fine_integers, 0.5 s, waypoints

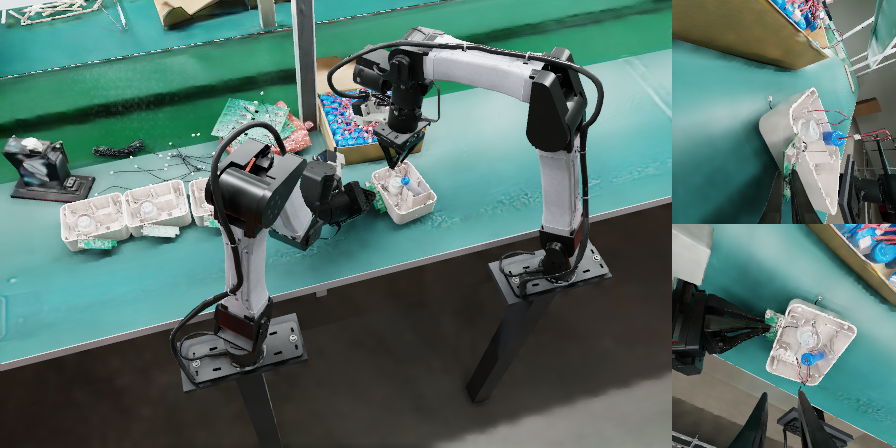R 255 -56 139, -9 8 -99, 52 -84 -11, 23. L 253 -5 40, 37 -82 -43, -32 -55 77, 5. Camera -443 269 1004, 55 -16 -82, -27 -96 0
25496,-5594,13869,-29227,-8360,1050,2297,25324,-491,4031,20650,-1267,6029,529

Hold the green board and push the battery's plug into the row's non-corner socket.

25503,-5598,13878,-29225,-8356,1041,2168,25389,-597,5101,20601,-1251,6088,0
